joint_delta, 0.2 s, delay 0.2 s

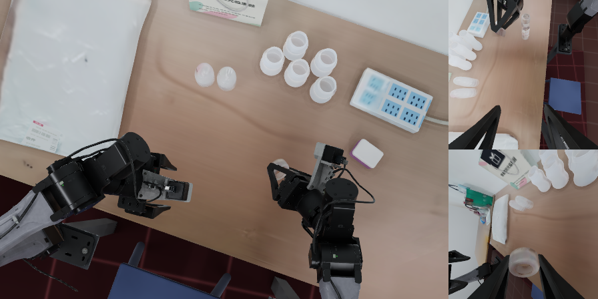R joints 16 71 53 -25 -31 35, 305 -124 193, 44 68 -59, 11 -69 -71, 44. L joints -38 73 77 -63 25 36, 198 72 245, 11 -61 -79, -99 -16 -2, 70. Camera 208 -39 1412, 8 3 -100, 33 -94 0

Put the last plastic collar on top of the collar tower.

R469545604288610296489 L551431421572537474501
